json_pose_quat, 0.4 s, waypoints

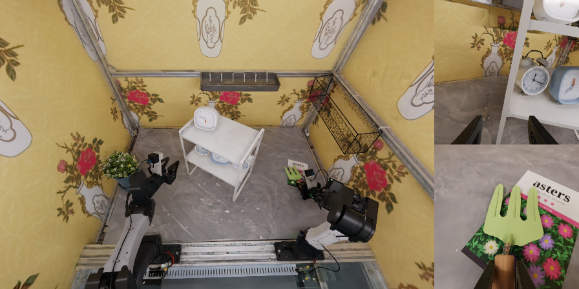R 307 -401 23, 77 22 -60, 28 -96 1, 20. L 315 240 242, 89 -45 -7, -44 -89 14, 50. Camera -130 61 894, 64 -2 -77, -2 -100 1
{"right": {"position": [0.307, -0.401, 0.023], "rotation": [0.061, -0.886, -0.129, -0.441], "gripper": 0.020}, "left": {"position": [0.315, 0.240, 0.242], "rotation": [0.204, 0.722, -0.121, 0.650], "gripper": 0.050}}

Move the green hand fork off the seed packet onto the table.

{"right": {"position": [0.294, -0.337, 0.050], "rotation": [0.033, -0.895, -0.061, -0.440], "gripper": 0.008}, "left": {"rotation": [0.204, 0.722, -0.122, 0.650]}}
